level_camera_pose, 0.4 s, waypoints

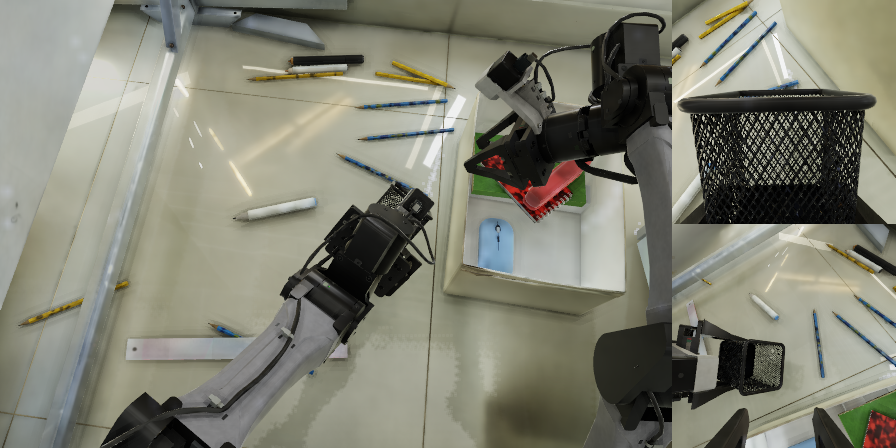R 187 612 342, -71 68 18, 49 29 82, 46. L 66 734 273, 29 72 63, 75 23 -61, 74. Camera 845, 0 93 37, 100 0 0
R547653336429568518549529582046 L517684318529572563575523439074

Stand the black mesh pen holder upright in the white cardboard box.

R545653335428567517548530583046 L520668326551535579560551439034
